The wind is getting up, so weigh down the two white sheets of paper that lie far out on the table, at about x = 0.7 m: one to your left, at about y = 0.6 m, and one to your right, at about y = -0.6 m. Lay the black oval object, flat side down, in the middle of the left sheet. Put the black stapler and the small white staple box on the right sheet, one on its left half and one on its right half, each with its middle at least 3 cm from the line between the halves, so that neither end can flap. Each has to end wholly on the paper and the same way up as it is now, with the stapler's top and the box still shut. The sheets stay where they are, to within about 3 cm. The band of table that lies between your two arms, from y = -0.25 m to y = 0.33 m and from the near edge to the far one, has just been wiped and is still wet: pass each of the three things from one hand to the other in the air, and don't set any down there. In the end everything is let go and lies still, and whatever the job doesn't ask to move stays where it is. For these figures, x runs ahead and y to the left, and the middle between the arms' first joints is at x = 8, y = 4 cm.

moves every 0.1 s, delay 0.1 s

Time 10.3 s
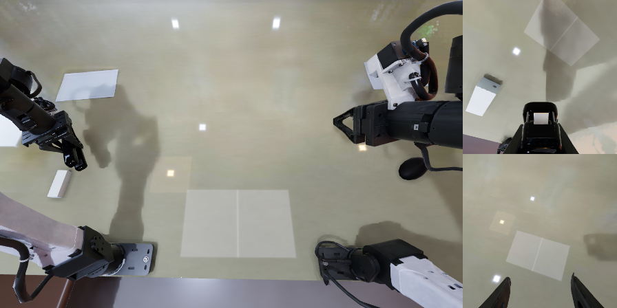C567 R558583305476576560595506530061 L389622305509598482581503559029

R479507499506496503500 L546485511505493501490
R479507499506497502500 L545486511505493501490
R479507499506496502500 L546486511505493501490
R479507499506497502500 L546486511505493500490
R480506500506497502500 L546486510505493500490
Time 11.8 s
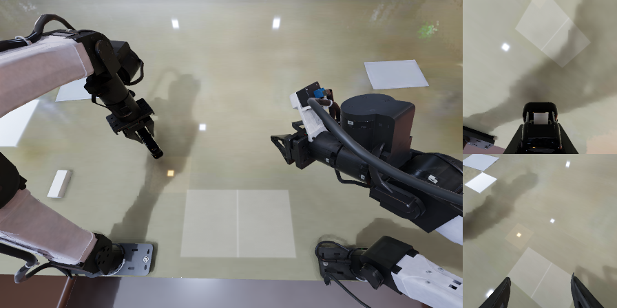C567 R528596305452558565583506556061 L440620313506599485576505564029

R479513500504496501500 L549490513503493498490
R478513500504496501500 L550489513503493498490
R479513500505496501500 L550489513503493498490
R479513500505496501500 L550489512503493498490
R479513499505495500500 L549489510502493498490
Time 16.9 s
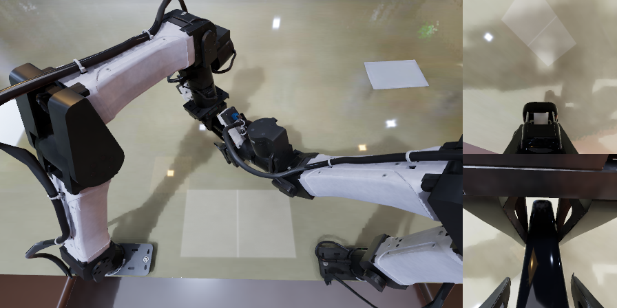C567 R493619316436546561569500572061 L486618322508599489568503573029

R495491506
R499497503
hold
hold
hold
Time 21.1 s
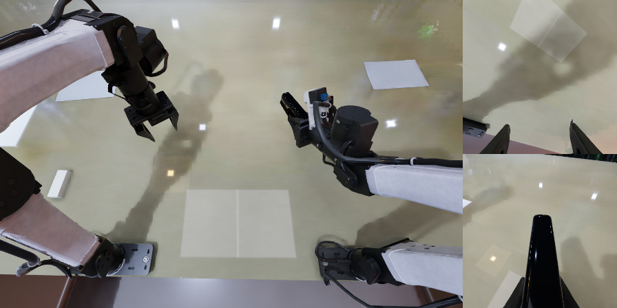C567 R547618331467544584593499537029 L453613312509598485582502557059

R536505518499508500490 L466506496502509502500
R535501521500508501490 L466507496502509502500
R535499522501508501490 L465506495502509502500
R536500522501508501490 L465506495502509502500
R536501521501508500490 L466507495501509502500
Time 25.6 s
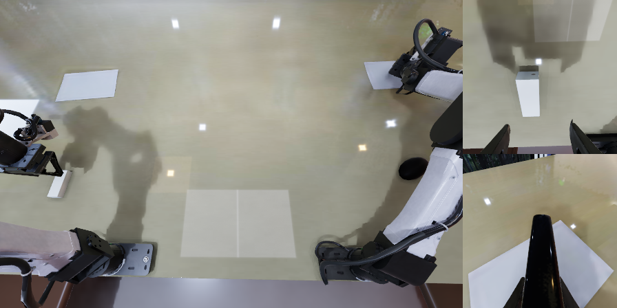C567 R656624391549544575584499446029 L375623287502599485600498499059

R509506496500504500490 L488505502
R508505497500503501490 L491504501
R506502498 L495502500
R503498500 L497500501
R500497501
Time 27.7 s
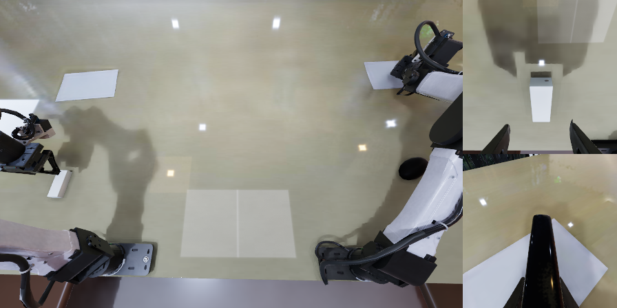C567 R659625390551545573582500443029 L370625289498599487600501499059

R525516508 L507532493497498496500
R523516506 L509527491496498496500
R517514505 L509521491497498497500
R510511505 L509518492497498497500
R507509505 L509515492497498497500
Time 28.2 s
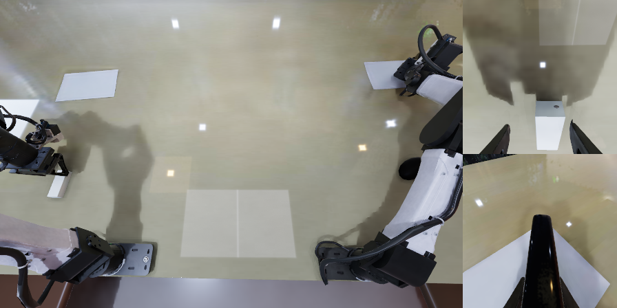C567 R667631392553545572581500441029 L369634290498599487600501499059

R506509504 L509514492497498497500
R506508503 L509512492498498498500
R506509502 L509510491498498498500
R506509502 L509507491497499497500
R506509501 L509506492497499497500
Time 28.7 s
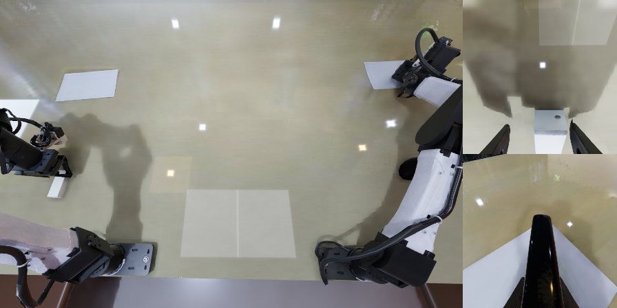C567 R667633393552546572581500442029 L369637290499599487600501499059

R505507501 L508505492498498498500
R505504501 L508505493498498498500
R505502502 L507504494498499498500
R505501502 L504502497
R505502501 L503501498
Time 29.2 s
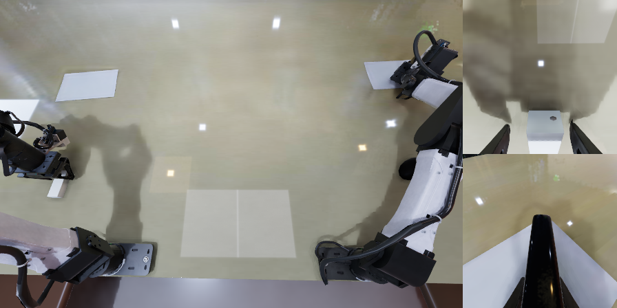C567 R667635393552546572581500442029 L371638289500599485600500500060

R505501501 L502500499
R504501501
R503501501
hold
hold
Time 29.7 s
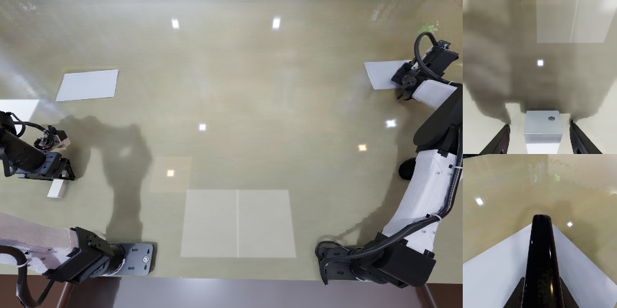C567 R669636393552545573582500442029 L371638288500599485600500500060

hold
hold
hold
hold
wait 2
L500500501500500500462
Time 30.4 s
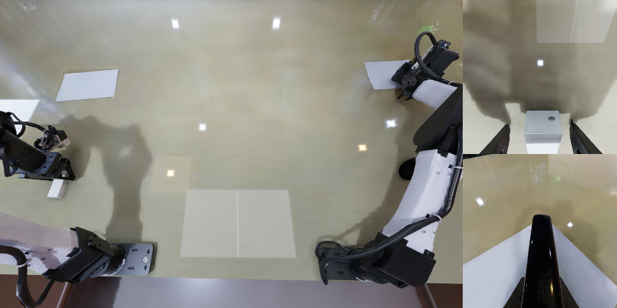C567 R669636394551545573582500442029 L371638288500599485600500500060

L500500501500500500462
L500500500500500500482
L499500500500500500491
L500500500500500500491
L500500501500500500491
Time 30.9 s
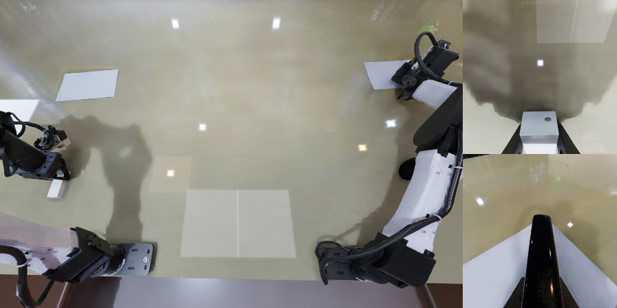C567 R669636394551545573582500442029 L371638288500599485600500500031

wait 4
R500500500500501500522 L499493500500498500490
R500500500500501500522 L499485500
R499501500500501500514 L499472502501495501490
R498506498 L496459507503493503490
R498500497 L501452510504491504490
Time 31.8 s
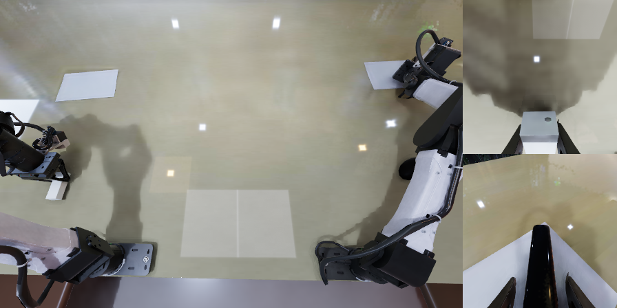C567 R669634394552543574582500442050 L373635286504598481600496503031

R498493497 L506451513505490505490
R493482490 L517461515505490505490
R489470483 L527469518505490504490
R482462476 L535479518504490503490
R479450474503501498500 L537484517504489503490
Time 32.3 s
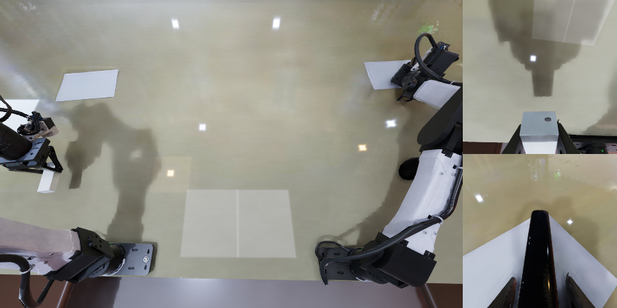C567 R667636390551548572582500442050 L379622290504598482599498514031

R472453475503497498500 L540489515503489502490
R465463476502494499500 L542492511501489501490
R457475479501491499506 L544495508500488501490
R453483480500489500506 L544496508500488501490
R451486482500487500500 L543495507501488501490
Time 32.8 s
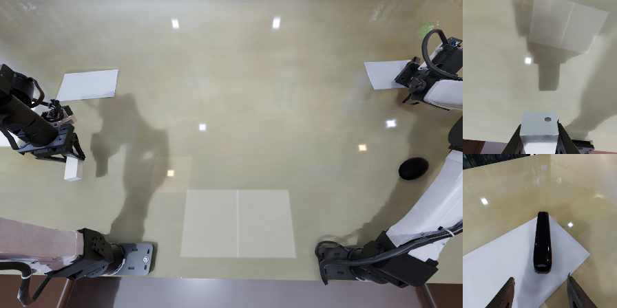C567 R658625380549545575584500445054 L395619297503599485597500523031

R451484482500487500500 L543495507501488500490
R451482482501487499500 L543495507501488500490
R451480482501486499500 L543496507500488500490
R451482481501486499500 L543496507500488501490
R451483481501486499500 L542495507500488501490
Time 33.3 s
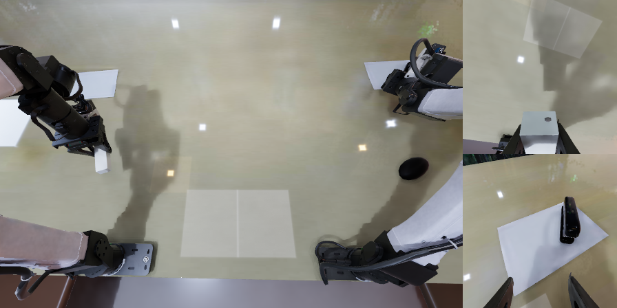C567 R641623373538546580590500457055 L413619301505599485595500533031

R450485480501486499500 L541495509500488501490
R450486480501486500500 L541495511501488500490
R450487479501487500500 L541495514501488500490
R451487479501487500500 L541496515500488500490
R451487478501487499500 L542497515500488501490
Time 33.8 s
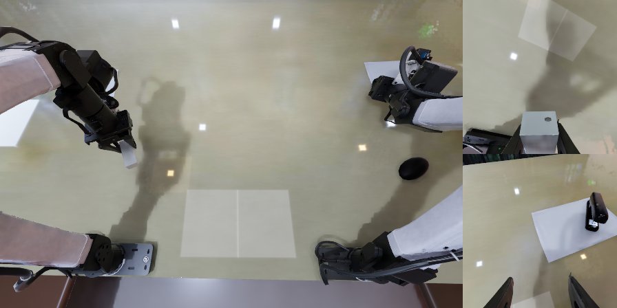C567 R624621366526545585596500471055 L430618304506599486591501542031

R452488478501487499500 L542497514500488501490
R452488477501487499500 L542496514501489501490
R452490477501487500500 L541496514501489500490
R452490476501486500500 L541496514500489500490
R453491476501486500500 L542497514500489500490
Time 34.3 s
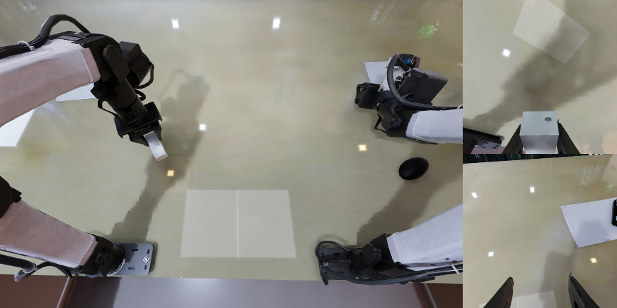C567 R608619359513545588599500485055 L447618310507599487586501552031

R453491475501487500500 L543497513500489501490
R452491475501487500500 L543497512500489501490
R452492475500487500500 L542497512500489501490
R454493475501487500500 L541498513500489501490
R455494474500487499500 L542498512500489501490
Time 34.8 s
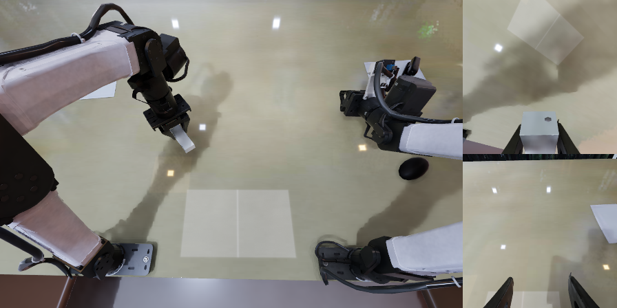C567 R591616352499544590600501500055 L464618315508599488580501561031

R455496472500488500500 L542498512500490501490
R455496473500488500500 L542498512500490500490
R455498472499488500500 L542498512500490500490
R456498472499488500500 L535498510500491500490
R457499471499488500500 L529499507500492501490
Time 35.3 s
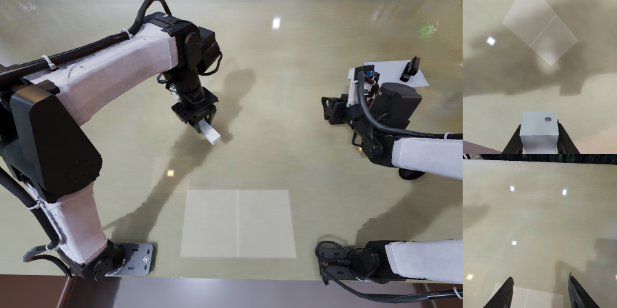C567 R573614345486543589599500516055 L481617320509599488573501569031

R458499471499488500500 L517499504500495501490
R459501470498489500500 L510499502500497501490
R459501470498489500500 L504499501
R461501471499490500500 L504499501
R462502471499490500500 L503500500
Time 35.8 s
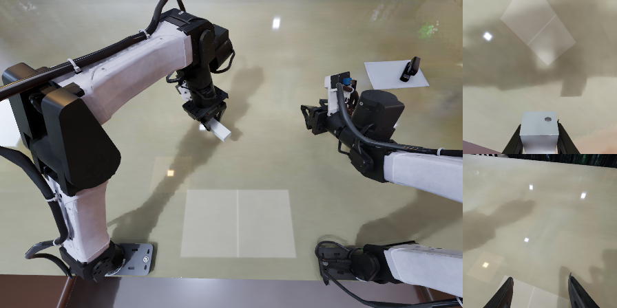C567 R555611337471543586595500532055 L486617321509599489568502573031

R463503471498491499500 L503501500
R465502471498492499500 L503501500
R466502472498492500500
R468503472498493500500
R468504472498493500500
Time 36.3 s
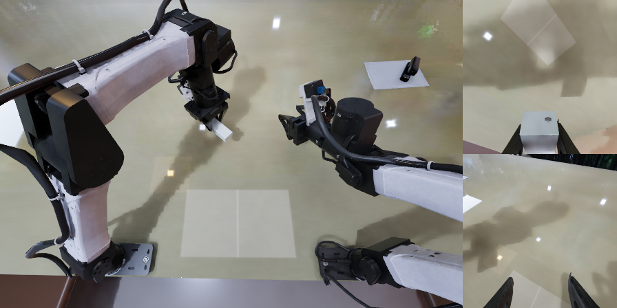C567 R537610328457542580588500547055 L487617321509599488569502573031

R468504472498493499500
R469503472498493499500
R469502473498493499500
R468499475499493500500
R468497477500493500500
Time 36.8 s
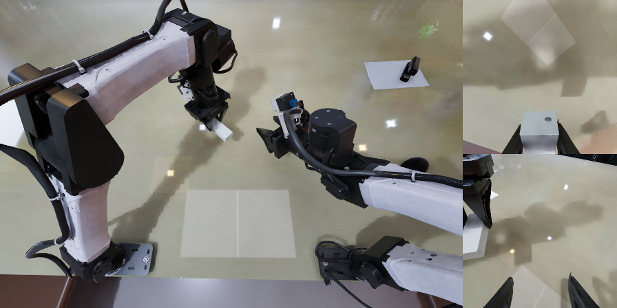C567 R521611319447544572580500560055 L487617321509599488569502573031

R469495481500493500500
R478495488500496500500
R482496491500497500500
R484500490499498500500
R484501490499497500500
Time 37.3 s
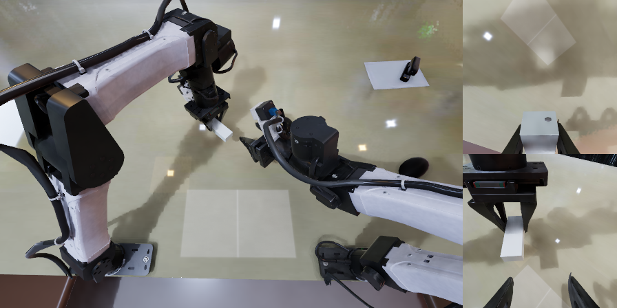C567 R510609312439543567574499568055 L487617321509599488569502573031

R486500492
R489500494499499500500
R491499495499499500500
R492500495
R492500494499499499500
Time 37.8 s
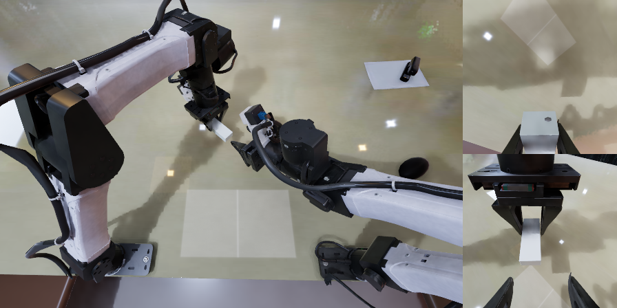C567 R504609309436543564571500571055 L487617321509599488569502573031

R492501494
R493500495499499499500
R496501497
R498501498
R499502497
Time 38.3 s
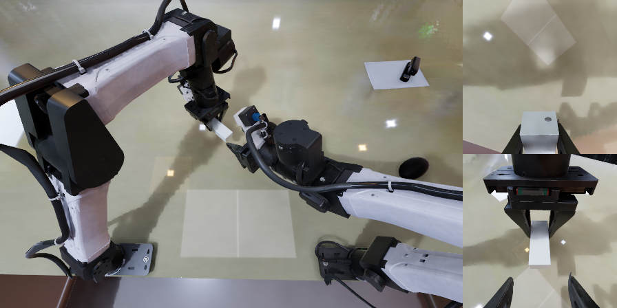C567 R502608308435543562569500572055 L487617321509599488569502573031

R499501497
R499501497
R500501498
hold
hold
hold
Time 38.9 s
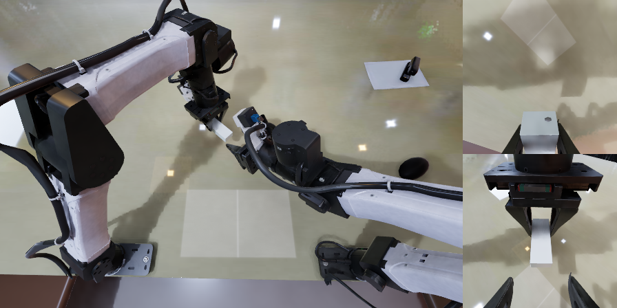C567 R502609308435544562569500572055 L487617321509599488569502573031

hold
hold
R495501505
R489504510
R485509514
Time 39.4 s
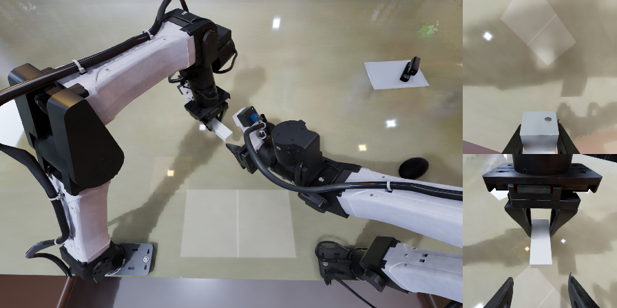C567 R501609308435544562569500572055 L487617321509599488569502573031

R485512515
R489509510
R490506509
R491504509
R491505509
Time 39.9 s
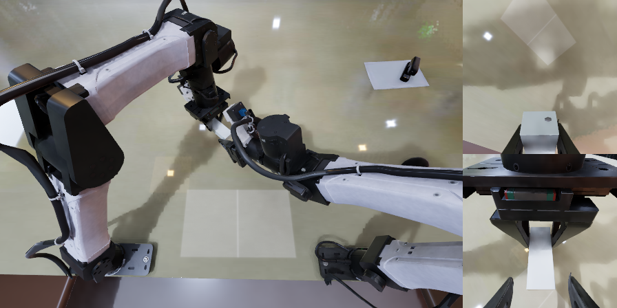C567 R496612313436545562569500572055 L487617321509599488569502573031

R493507508
R495506505
R495505505
R494504506
R493505507
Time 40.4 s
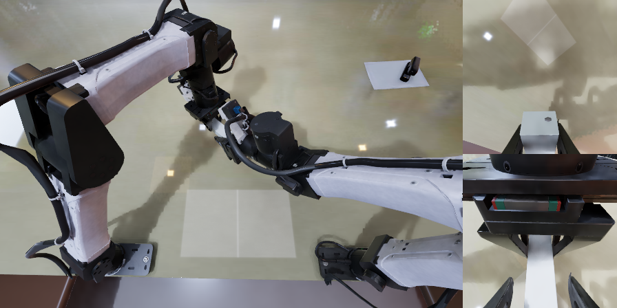C567 R493613316436545562569500572055 L487617321509599488569502573031

R495505505
R497505503
R499503502
R499503502
R499503501
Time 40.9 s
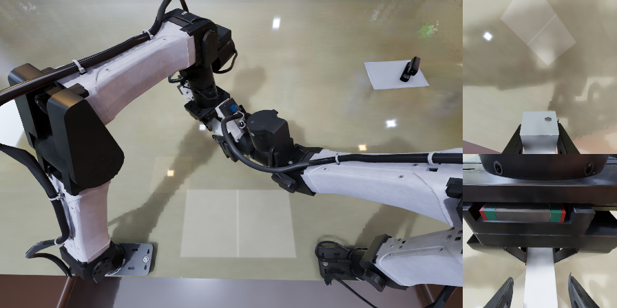C567 R492614317436545562569500572055 L487617321509599488569502573031

R499503501
R500503501
hold
hold
hold
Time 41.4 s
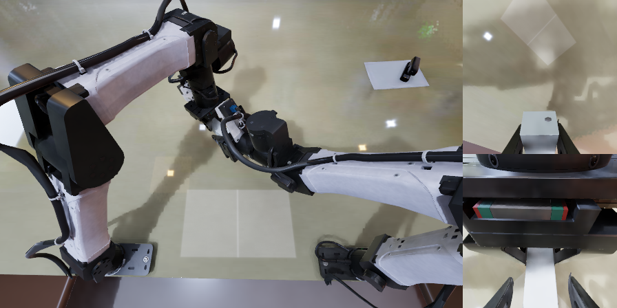C567 R491615317436545562569500572055 L487617321509599488569502573031

R500500500500500500467
R500500500500500500467
R500500500500500500484
R500500500500500500492
R500500500500500500492
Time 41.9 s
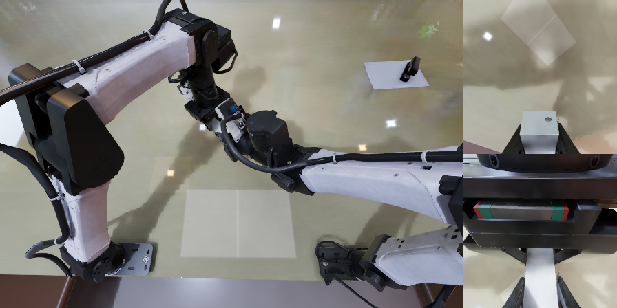C567 R491615317435545562569500572030 L487617321509599488569502573031

R500500500500500500492
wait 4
L500499500500500500526
L500499500500500500526
L500500500500500500516
hold
hold
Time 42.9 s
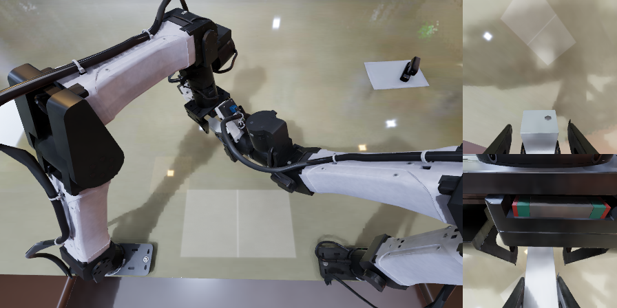C567 R491615317436545562569500572030 L487617321509599489569502573055

hold
R505500495 L498497501
R511500490 L496493502
R522501482 L493487503
R533501475 L491483504502501499500
R540496484501503501490 L492486502508506499500
R542494495502505501490 L494488500513511499500
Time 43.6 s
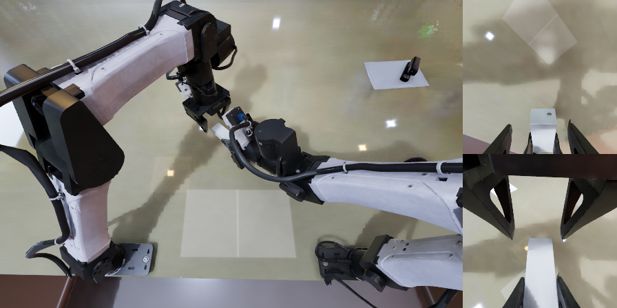C567 R497616312436546562569500572030 L486614321508599488569503572055

R545498508501508501490 L493486496517515500500
R545501513500508500490 L494483492519517500500
R543501515500508500490 L497484489519519500500
R541500514500507500490 L496487487518519501500
R540501513500506500490 L496490487518519502528
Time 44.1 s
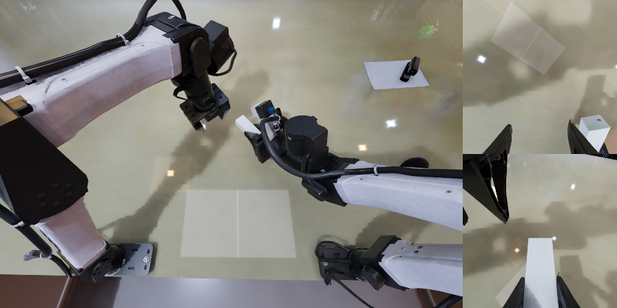C567 R514616319445544571579500561030 L486613320510599507581488558055

R540501513500506500490 L496491487519519502528
R540501512500506500490 L496491488519519502514
R539501512500506500490 L495491489519519502500
R538501512500506500490 L496492490519519502500
R538501512500506500490 L497493489518519502500
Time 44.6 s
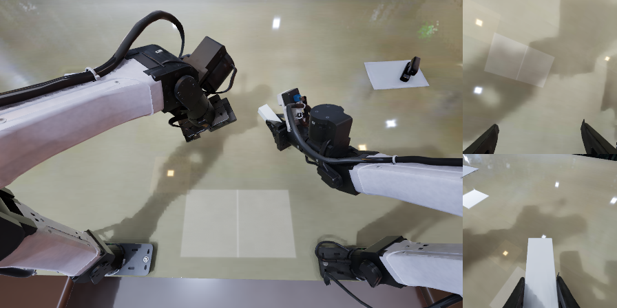C567 R530616328455545577587500550030 L487611316515595528591476533083

R538502513500506500490 L498494489518519503500
R537502514500506500490 L498494490519519503500
R536503515500506500490 L499495491519519503500
R535504517500505500490 L499496491519518503500
R535501519501506500490 L500497491519518503500
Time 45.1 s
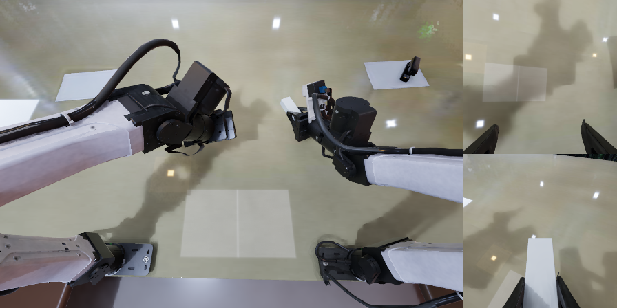C567 R546617335466545582592500538030 L490610313524586546596471504083

R535499521501506500490 L501498491518518504500
R534498521501506500490 L502498491518519504500
R535499521501506500490 L503498492519519504500
R535500520501506500490 L503499492519519504500
R536501520500506500490 L504499492519519504500
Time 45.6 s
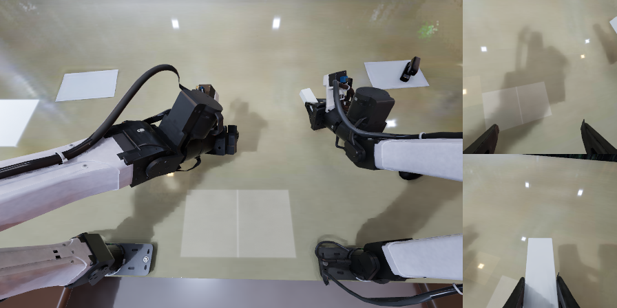C567 R562618345477545586596500526030 L494610311536573558593473476083

R536500520500506501490 L504500492519519504500
R536499520501506501490 L506501491519519504500
R536502519500506500490 L507501491518520504500
R535503519499507500490 L509502490518520503500
R536502520499507500490 L510502490518521503500
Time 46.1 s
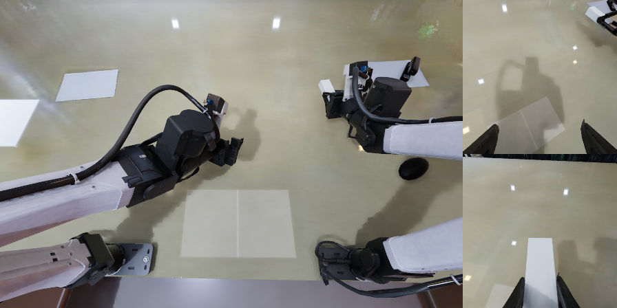C567 R578618354487544589599500514030 L498610311549557566586483451083

R537502520499507500490 L509505489517521504500
R539503519499508500490 L508509489514519505500
R539504518499508500490 L505512489511516505500
R539504518499509500490 L501511491506511505500
R540504519499509500490 L499508493503507504500
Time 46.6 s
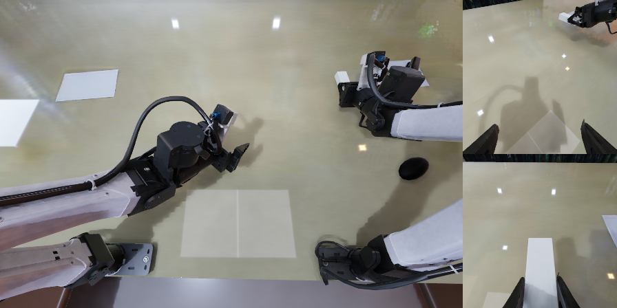C567 R592618363497543590600500504030 L502610309562544565574496433083

R541504519499509500490 L498505495502504502500
R543504519499510500490 L497505496501503501500
R543504518499511501490 L496504496
R543504518499511501490 L496505496
R544504518499511501490 L498503497
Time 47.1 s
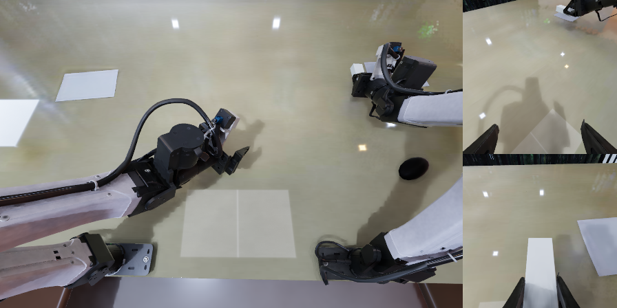C567 R607619372507543590600499493030 L502611308563544563571499430083

R544505518499512501490 L499499498
R544505517499512501490 L499498500
R544505517499512501490 L499498500
R545505517499512501490 L499497501
R546505516499512501490 L499497501
